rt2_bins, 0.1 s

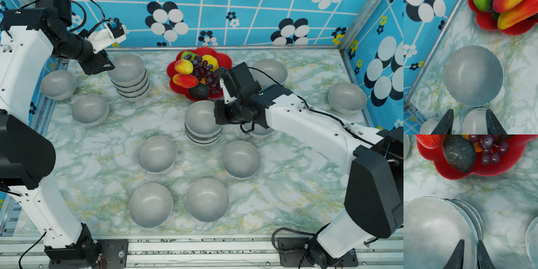R 374 -60 100, 40 32 -86, 18 -95 -27, 15. L 500 270 201, 46 -26 -85, -81 -53 -27, 38. Camera 4 -2 711, 45 0 -89, -1 -100 -1

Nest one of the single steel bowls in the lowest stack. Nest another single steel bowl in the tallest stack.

0 128 128 128 128 129 128 151 129 144 122 128 128 131 151
